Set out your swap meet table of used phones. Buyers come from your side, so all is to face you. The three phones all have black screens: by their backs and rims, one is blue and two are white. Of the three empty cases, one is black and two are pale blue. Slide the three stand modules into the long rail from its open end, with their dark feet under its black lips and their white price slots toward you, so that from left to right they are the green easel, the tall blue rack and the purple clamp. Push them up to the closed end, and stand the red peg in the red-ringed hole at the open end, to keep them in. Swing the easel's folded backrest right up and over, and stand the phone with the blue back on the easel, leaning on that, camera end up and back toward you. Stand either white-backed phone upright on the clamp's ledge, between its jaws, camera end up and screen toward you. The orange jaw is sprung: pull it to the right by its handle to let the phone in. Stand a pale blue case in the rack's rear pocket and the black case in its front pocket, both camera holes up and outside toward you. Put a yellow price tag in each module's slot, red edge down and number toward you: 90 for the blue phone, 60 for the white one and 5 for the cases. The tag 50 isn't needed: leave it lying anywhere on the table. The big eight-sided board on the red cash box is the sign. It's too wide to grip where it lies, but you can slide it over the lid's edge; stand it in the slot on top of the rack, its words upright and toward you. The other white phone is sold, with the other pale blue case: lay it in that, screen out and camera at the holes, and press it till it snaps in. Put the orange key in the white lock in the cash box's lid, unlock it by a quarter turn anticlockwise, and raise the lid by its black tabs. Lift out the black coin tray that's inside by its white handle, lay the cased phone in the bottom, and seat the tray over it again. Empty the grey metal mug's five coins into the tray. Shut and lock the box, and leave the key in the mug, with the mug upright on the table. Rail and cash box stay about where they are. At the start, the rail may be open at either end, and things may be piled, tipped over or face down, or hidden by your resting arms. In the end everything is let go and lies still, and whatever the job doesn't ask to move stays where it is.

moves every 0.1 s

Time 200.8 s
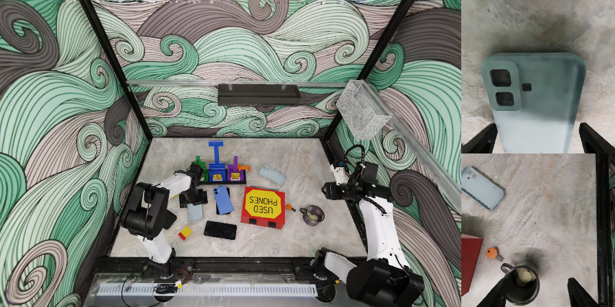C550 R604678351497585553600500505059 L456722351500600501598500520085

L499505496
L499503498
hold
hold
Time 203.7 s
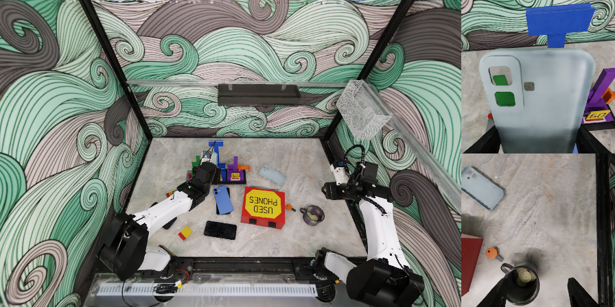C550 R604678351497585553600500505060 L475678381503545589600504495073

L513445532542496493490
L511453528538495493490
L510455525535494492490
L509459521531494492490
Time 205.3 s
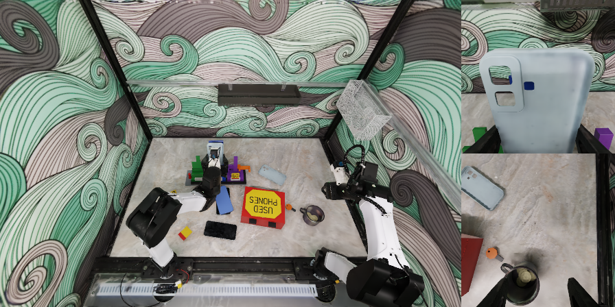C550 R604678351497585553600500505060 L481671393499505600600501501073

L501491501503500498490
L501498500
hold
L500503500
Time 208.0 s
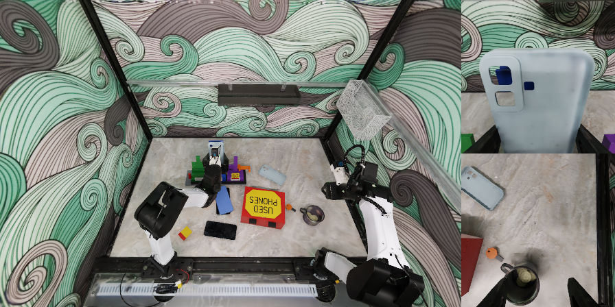C550 R604678351497585553600500505060 L482677399500508600600501500074

L499496504504499496490
L499496503504499497490
L499497503503499497490
L498499502503499498490
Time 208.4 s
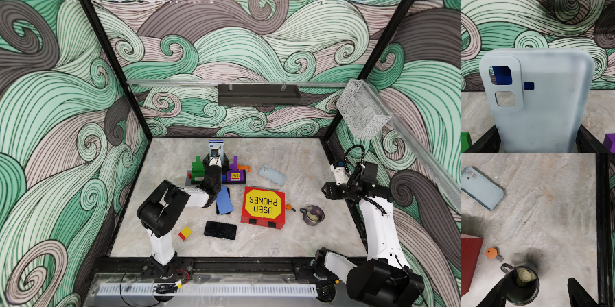C550 R604678351497585553600500505060 L482678399500507600600501500074

L498498502502499498490
L498496502503499498490
L498495501503499498490
L498495501503499498490
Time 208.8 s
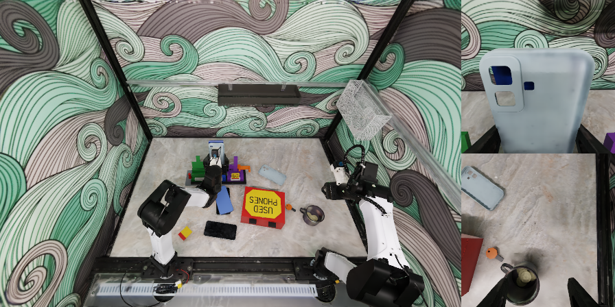C550 R604678351497585553600500505060 L482679399500507600600501500074

L498495501502499498490
L498496501502499498490
L498496501
L498497501
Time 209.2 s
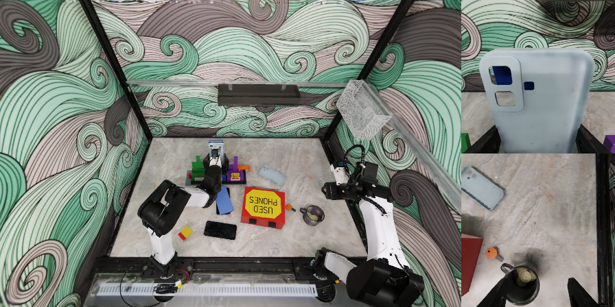C550 R604678351497585553600500505060 L482678399500506600600500500074

L498498501
hold
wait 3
L499502500
L499503500
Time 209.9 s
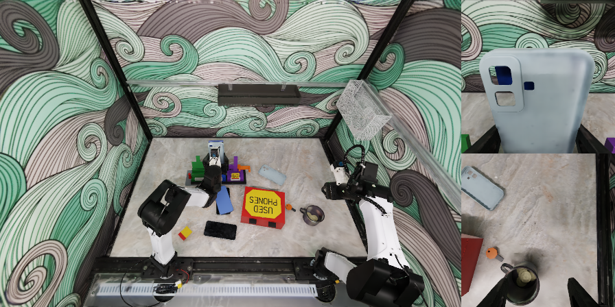C550 R604678351497585553600500505060 L482678399499505600600499501074

L499504500
L499505500
L499505499
L499506499
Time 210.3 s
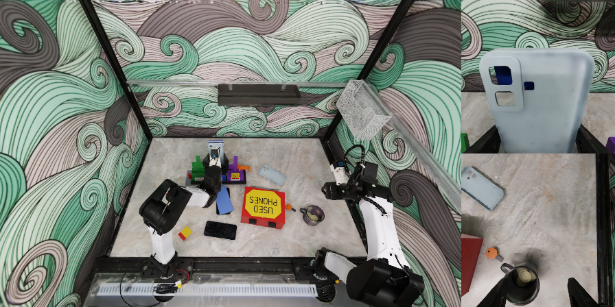C550 R604678351497585553600500505060 L482679400499505600600499501074

L498507498
L498508497499501501490
L498507497
L498507497
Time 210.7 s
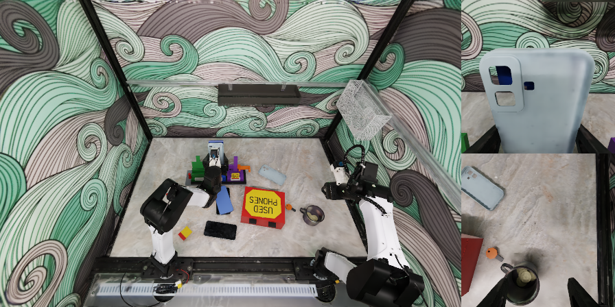C550 R604678351497585553600500505060 L482679400499505600600498501074

L499506497
L500507497
L500507497
L500507497
L500506497
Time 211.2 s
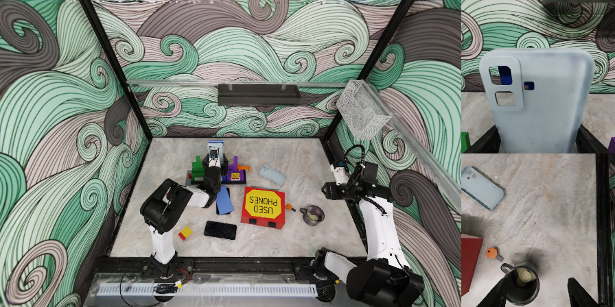C550 R604678351497585553600500505060 L481679400499504600600498501074

L500506498
L501506498
L501505499
L501505499
L500505499
L500505499
L500505499
L500505499
L500505499
L500505499
L500504499
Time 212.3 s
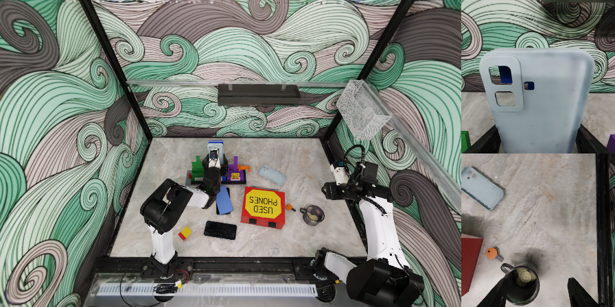C550 R604678351497585553600500505060 L481681399500506600600499500074

L500504499
L500495501
L500494501
L500494501
L500494501
L500495501
L500495501
L500498501501499498490
L501502501
L500502501
L500504502500499498490
L500507502
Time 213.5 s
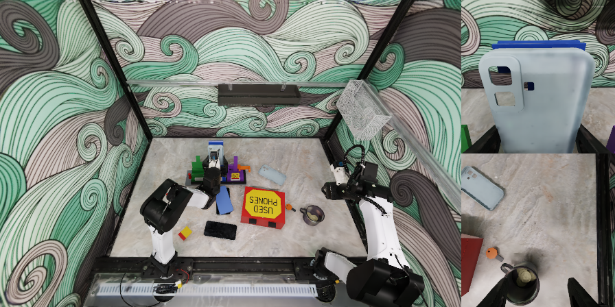C550 R604678351497585553600500505060 L481682399500507600600500500074

L500509502
L500511502499499499490
L500513501
L500508501499499500490
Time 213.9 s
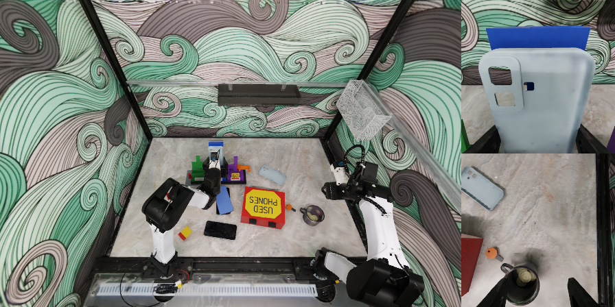C550 R604678351497585553600500505060 L481685399500510600600500500074

L499505501
L499502501
L499502501
hold
L499502501
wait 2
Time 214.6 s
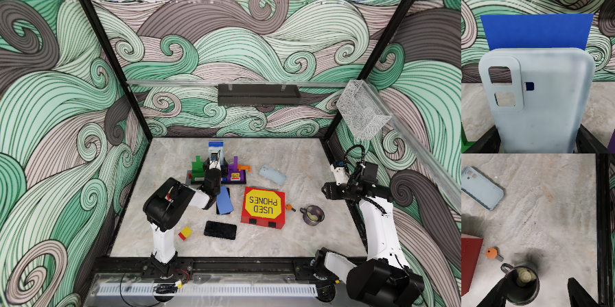C550 R604678351497585553600500505060 L481687399500511599600500500074

L500498500
L500496500
L499496500
L499496501
L499496501
L499496500
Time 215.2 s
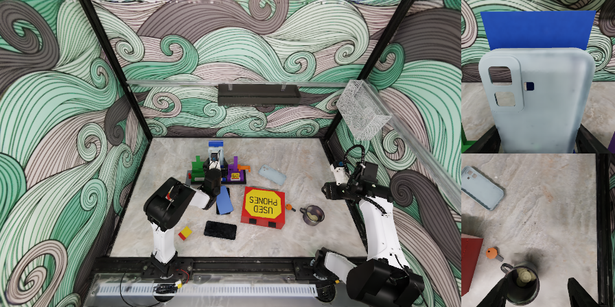C550 R604678351497585553600500505060 L481687399500511599600500500074

L500496500
L500497500
L500498500
L499498500
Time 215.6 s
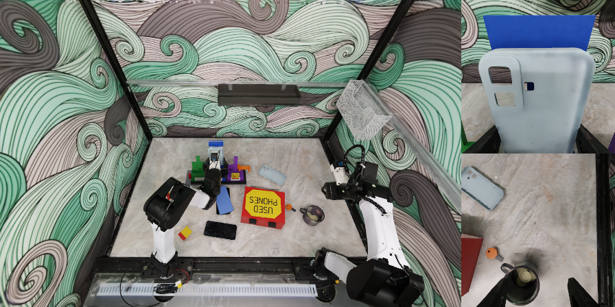C550 R604678351497585553600500505060 L481686399500510600600499500074

hold
hold
hold
L500499500501500500514
L500499500501500500510
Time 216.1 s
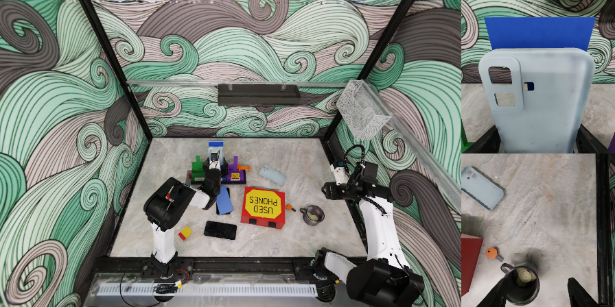C550 R604678351497585553600500505060 L481686399499509600600499501079

L500500500500500500509
L501502500
L502503500
L502504500
L502504500
L502503500
L502503500
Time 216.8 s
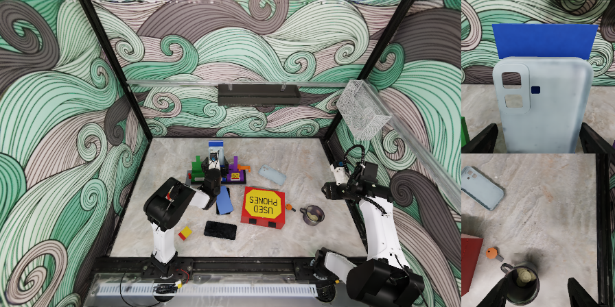C550 R604678351497585553600500505060 L481685399498508600600498502084

L502503500
L501502500
hold
hold
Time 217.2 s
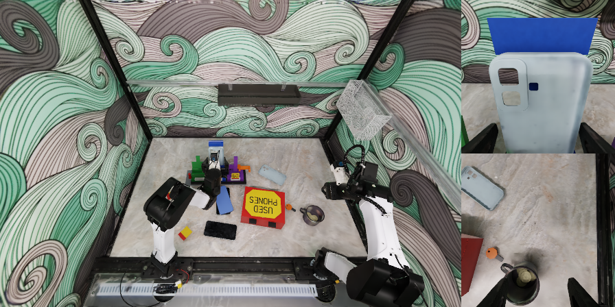C550 R604678351497585553600500505060 L481686399499510600600499501084

hold
hold
hold
L498499486497499501500
L496498472493498502500
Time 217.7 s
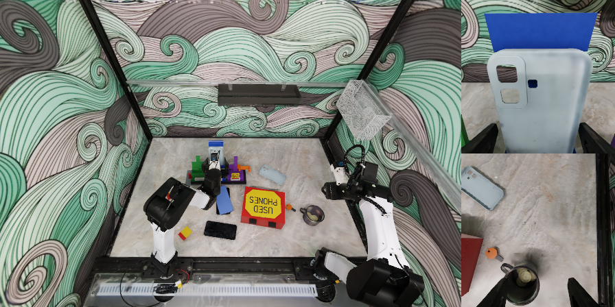C550 R604678351497585553600500505060 L481688398500512599600501500084

L481508462484495503500
L469513459479492503500
L457522460475489501500
L452534458471487502500
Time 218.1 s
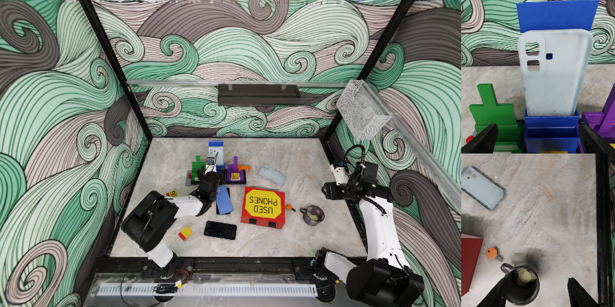C550 R604678351497585553600500505060 L475688386497529596600502503084

L449538457469486500500
L450537455469485499500
L451535453468485496500
L454535450467484495500
